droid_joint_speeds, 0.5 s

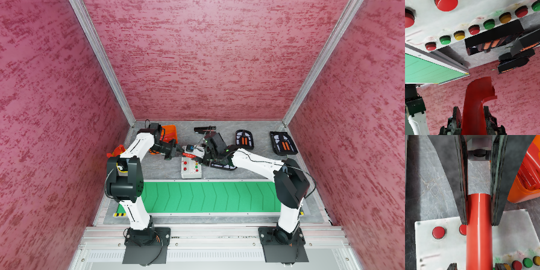R joints 45 109 82 -15 -17 -35, 339 101 160, 30 70 -65, 95 -15 27, 28. L joints -2 105 81 -61 55 -77, 347 152 170, 2 -83 -56, 95 -17 28, 18. Camera -120 67 892, 64 -1 -77, -1 -100 1

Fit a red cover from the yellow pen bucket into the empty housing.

[0.00, 0.00, 0.00, 0.01, 0.00, 0.00, 0.93, 0.00, 0.00, 0.00, 0.00, 0.00, 0.00, 1.00]
